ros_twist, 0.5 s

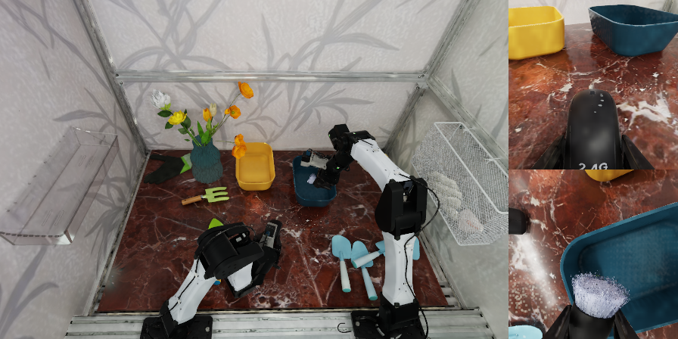R 453 -166 137, 11 34 -93, 93 -37 -3, 38. L 291 15 23, 88 -35 -31, -36 -93 0, 51. Camera -155 98 900, 66 -3 -75, -2 -100 1

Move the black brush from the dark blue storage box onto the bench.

right_twist: {linear: {x: -0.070, y: -0.008, z: 0.008}, angular: {x: 0.00, y: 0.06, z: -1.34}}
right_gripper: {position: 0.000}
left_twist: {linear: {x: -0.010, y: -0.013, z: -0.006}, angular: {x: 0.02, y: 0.01, z: 0.47}}
left_gripper: {position: 0.010}
